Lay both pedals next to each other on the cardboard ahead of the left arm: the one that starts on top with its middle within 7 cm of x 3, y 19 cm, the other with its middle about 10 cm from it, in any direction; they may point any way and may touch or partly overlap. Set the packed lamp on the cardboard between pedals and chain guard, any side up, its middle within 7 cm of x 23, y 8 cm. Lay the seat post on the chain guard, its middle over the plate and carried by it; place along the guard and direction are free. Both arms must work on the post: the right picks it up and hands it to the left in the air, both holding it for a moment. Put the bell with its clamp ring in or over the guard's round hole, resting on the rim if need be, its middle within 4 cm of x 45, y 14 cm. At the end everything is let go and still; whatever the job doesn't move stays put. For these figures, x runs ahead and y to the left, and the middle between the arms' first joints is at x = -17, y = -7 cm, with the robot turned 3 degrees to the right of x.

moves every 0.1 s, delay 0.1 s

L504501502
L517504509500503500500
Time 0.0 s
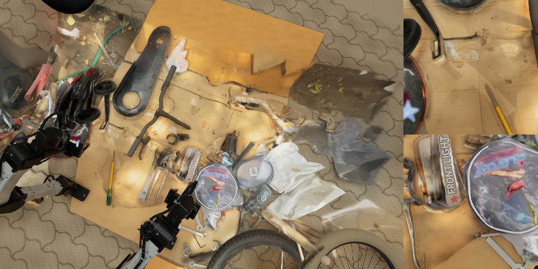C578 R485744231523589539587499450094 L364742296522589540589498455094

L536510518501506499500
L559517528502510498500
L581521534505514496500
L598526536507516494500
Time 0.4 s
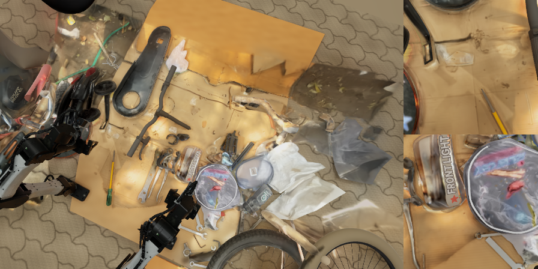C578 R485744231523589539587499450094 L373749301521591535587499450094

L611531533509518492500
L618539526509519491500
L620546517509520490500
L617550508509520489500
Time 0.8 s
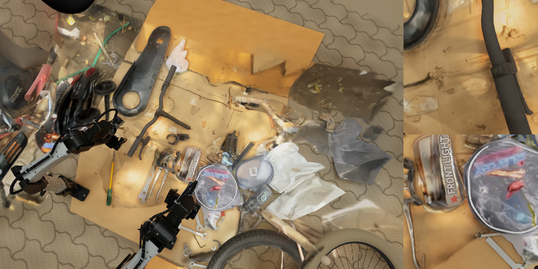C578 R485744231523589539587499450094 L404766308527591532577500436094

L610552500509519489500
L600548493508517489500
L586541490508515489500
L569530490507512489500
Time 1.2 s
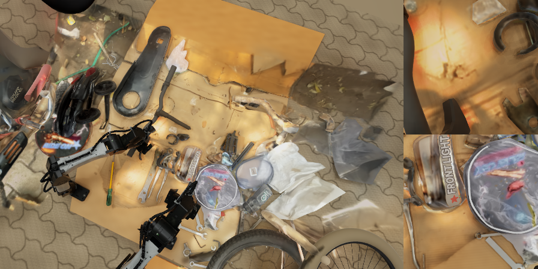C578 R485744231523589539587499450094 L434790305535589529563501423094

L550515494506509490500
L534499500505506491500
L524491504504503492500
L518488504503502493500
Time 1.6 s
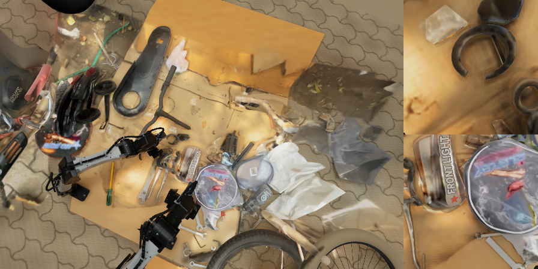C578 R485744231523589539587499450094 L445798302540587528557500418094

L515491502503502495500
L513494501502502496500
L513494501502502496500
L511496501502502497500
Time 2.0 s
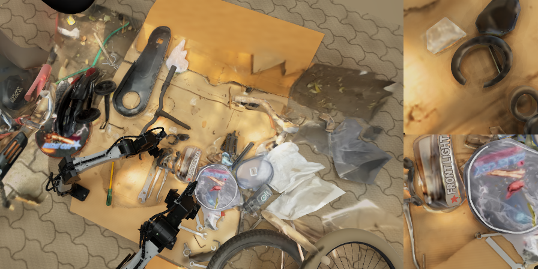C578 R485744231523589539587499450094 L447797303543585530557500418094

L508499499
L504502498
L502502498
hold
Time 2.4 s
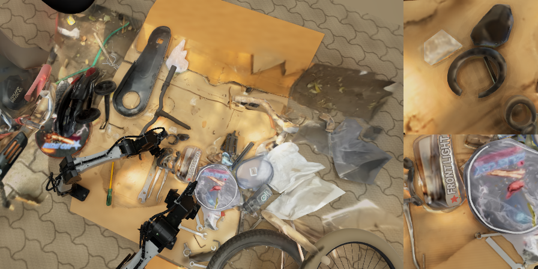C578 R485744231523589539587499450094 L449796303545584530556500417094

hold
hold
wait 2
L508507505
L517514510
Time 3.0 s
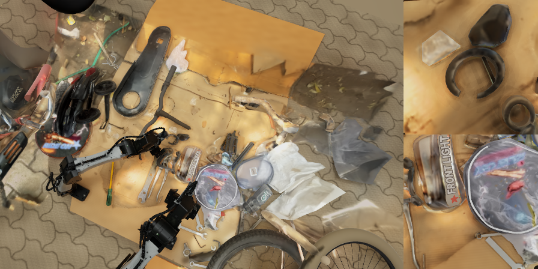C578 R485744231523589539587499450094 L450796303546584530555500417094

L523522513
L521528513498501502500
L515531511498501503500
L510530510498501504500
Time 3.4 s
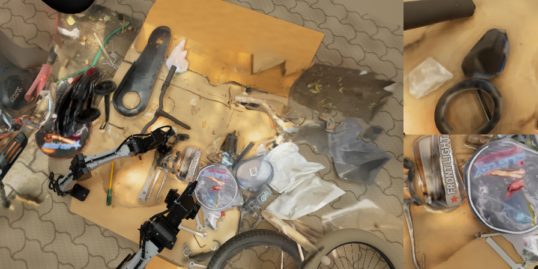C578 R485744231523589539587499450094 L460801307548582531555499416094

L503531508498500504500
L500532507498499504500
L497529505498499504500
L499523506
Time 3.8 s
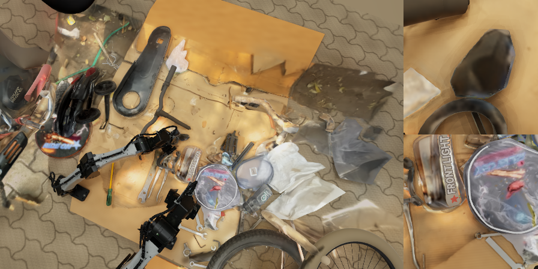C578 R485744231523589539587499450094 L463810309547583529554499416094

L499512507
L499504507
L499502506
L498503505
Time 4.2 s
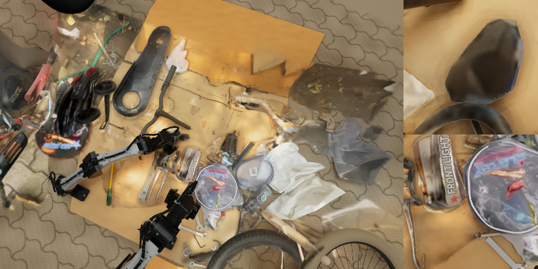C578 R485744231523589539587499450094 L464814309546584529554499416094

L498503505
L497503505
L498503503
L498502503
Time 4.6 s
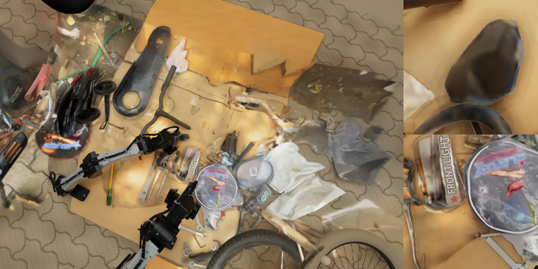C578 R485744231523589539587499450094 L464814309546584529554499416094

L498501503500500500460
L498501503500500500460
L498501502500500500460
L498501502500499500460
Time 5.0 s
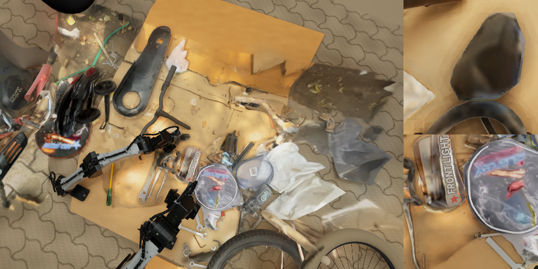C578 R485744231523589539587499450094 L464814309546584528554499416070

L499501501500499500460
L499501500500500500460
L498486501
L497471501
L490452507502500498490
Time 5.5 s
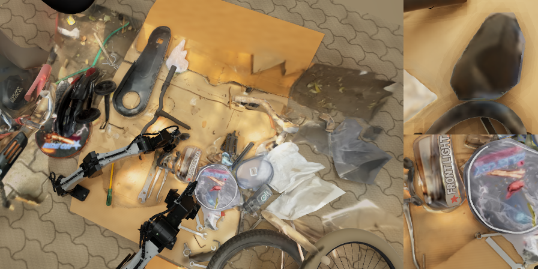C578 R485744231523589539587499450094 L464814310546584529554499416070

L483435512504500495490
L474423517505500493490
L479425513505500493490
L482414515507500489490
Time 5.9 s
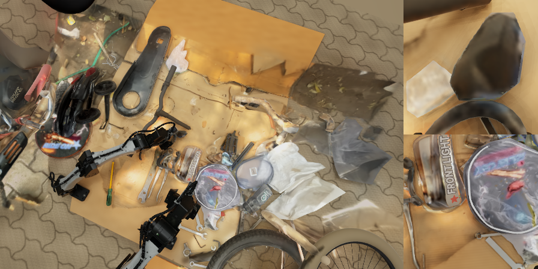C578 R485744231523589539587499450094 L458807314546584530555500416070

L481414513508501489490
L475415513507502489490
L483429510506502490490
L481425512507502490490
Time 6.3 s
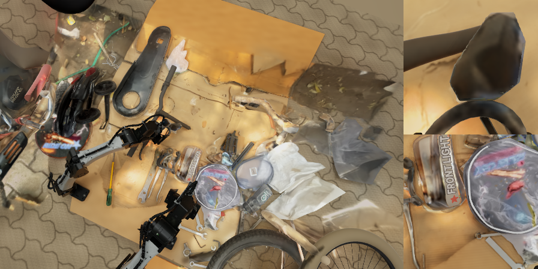C578 R485744231523589539587499450094 L453789320551579534555500417070

L478423512508502490490
L474416512508502489490
L479428507507502491490
L476424507507502490490
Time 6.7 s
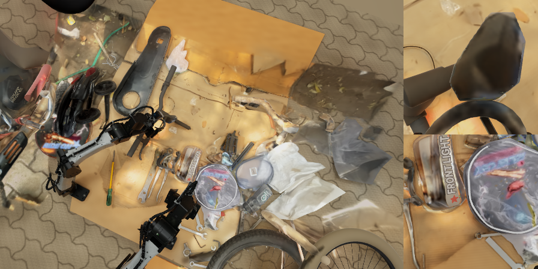C578 R485744231523589539587499450094 L448774327557573538556500417070

L483443499505502493490
L489455494503503495490
L492462491502502496490
L494465490502502496490
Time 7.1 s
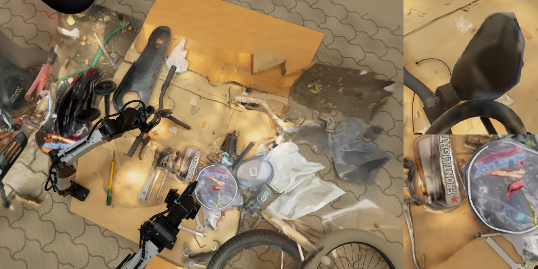C578 R485744231523589539587499450094 L444767330560569540555500417070

L495464491503502496490
L495463492503502496490
L495465492503501496490
L497469494503501496490
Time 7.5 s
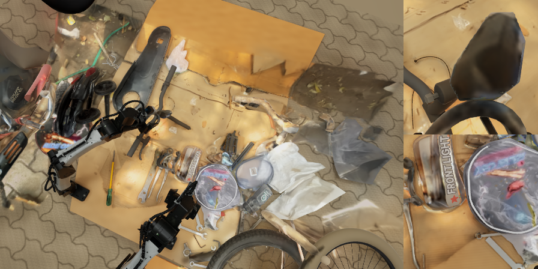C578 R485744231523589539587499450094 L443764329560569539554500416070

L499480497502500497490
L501495499
L502508500
L501512500
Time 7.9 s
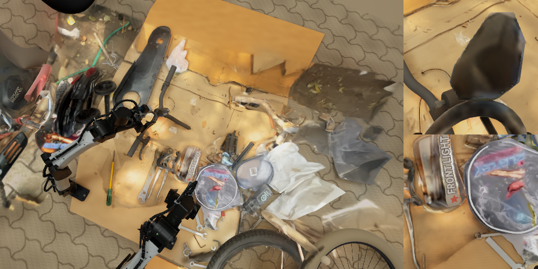C578 R485744231523589539587499450094 L443754328564565542554500416070

L501512500
L501511501
L501511501
L501511501
L501510501
L501510501
L501510501
L491516513498497503490
L465532543495489506490
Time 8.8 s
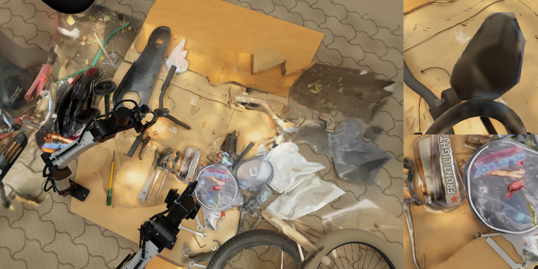C578 R485744231523589539587499450094 L442755328564565541554500416070

L429553577491478510490
L435549570491480509490
L409562579488474511490
L395565571485472511490
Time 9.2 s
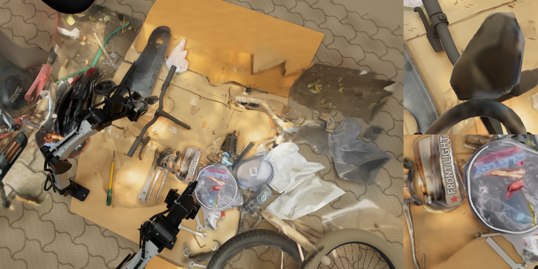C578 R485744231523589539587499450094 L423766349551572548569500427070

L423549545488480508490
L419549540488479508490
L436538525490484506490
L462526512493489505490
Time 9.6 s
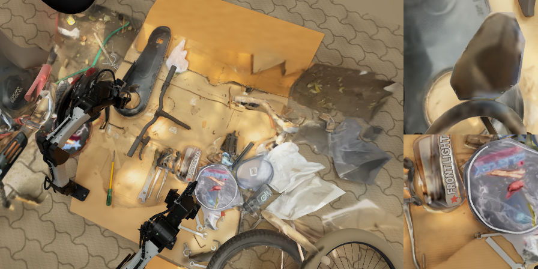C578 R485744231523589539587499450094 L395781367534580549584498446070

L482518503495494503490
L494512499496497503490
L498510497497498502490
L498510497497498502490
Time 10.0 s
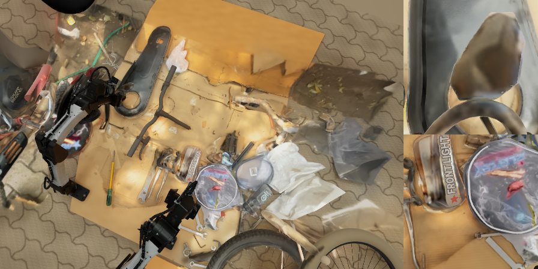C578 R485744231523589539587499450094 L388784370530582549587498450070

L498508498497498502490
L498508498498498502490
L498506498
hold
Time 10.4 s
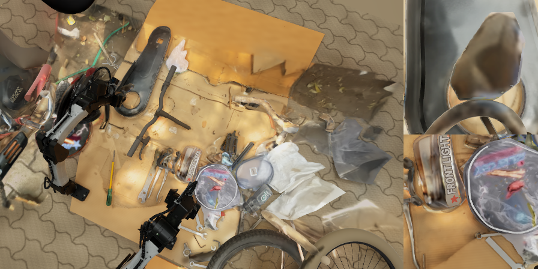C578 R485744231523589539587499450094 L388787369528584547588498452070

hold
L501498499
L502498499
L502498499
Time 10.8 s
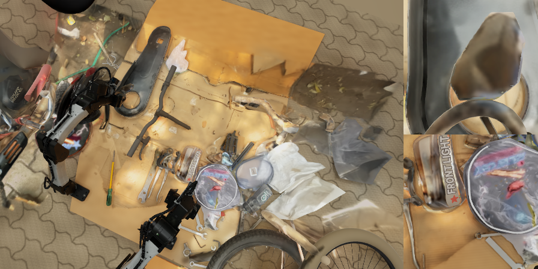C578 R485744231523589539587499450094 L387787369527584547588499453070

L501498499
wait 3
L500498500
L500498501
L500497501
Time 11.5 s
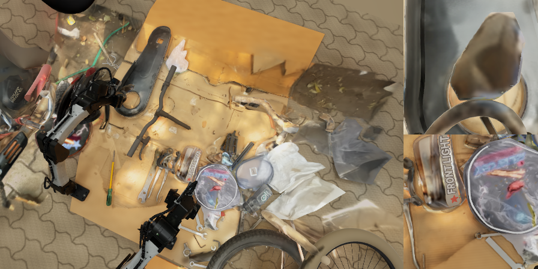C578 R485744231523589539587499450094 L388787369527584547588499452070

L500497501
L500511501
L500525501
L500535502
L503533506503500498490
L505529511505500497490
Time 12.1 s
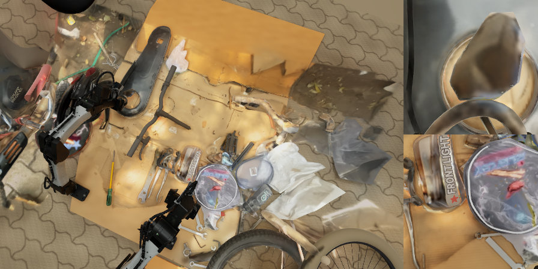C578 R485744231523589539587499450094 L386798366524587543588499452070

L506529513506500497490
L506528512505500497490
L505527510504500498490
L505519509503500498490
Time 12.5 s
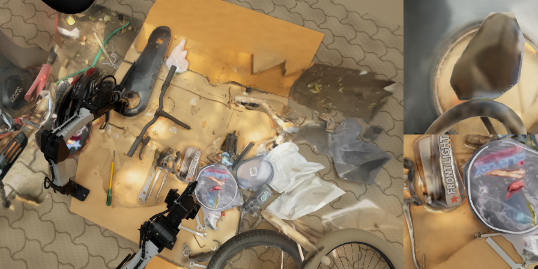C578 R485744231523589539587499450094 L386805366526586545588499452070

L504511509503500498490
L504506509503500498490
L503506507
L503507506
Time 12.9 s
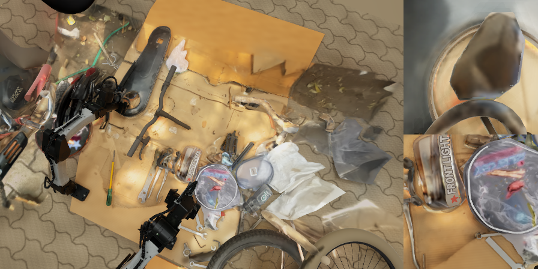C578 R485744231523589539587499450094 L387807367526585546588499452070

L502507505
L502507504501500500514
L501505502500500500512
L500502502500500500511
